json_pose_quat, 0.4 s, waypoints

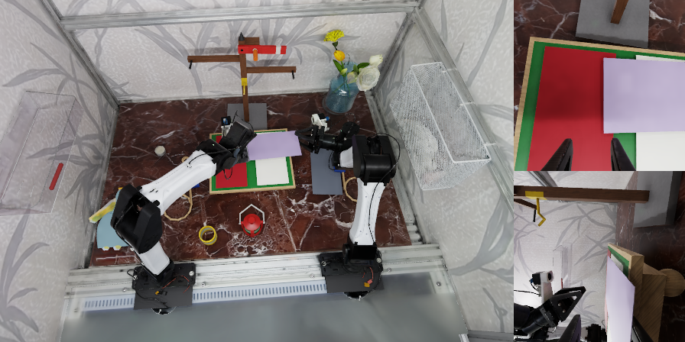R 449 -180 104, 28 96 1, 3 0 -100, 40. L 366 53 161, 59 -7 -81, 4 -99 12, 33. Camera -135 4 987, 45 -2 -89, -7 -100 -1
{"right": {"position": [0.449, -0.180, 0.104], "rotation": [0.700, -0.700, 0.089, -0.114], "gripper": 0.040}, "left": {"position": [0.366, 0.053, 0.161], "rotation": [0.050, 0.949, 0.040, 0.308], "gripper": 0.033}}

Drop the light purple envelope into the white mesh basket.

{"right": {"position": [0.458, -0.168, 0.090], "rotation": [0.698, -0.701, 0.104, -0.105]}, "left": {"position": [0.329, 0.106, 0.151], "rotation": [0.028, 0.949, 0.064, 0.307], "gripper": 0.034}}
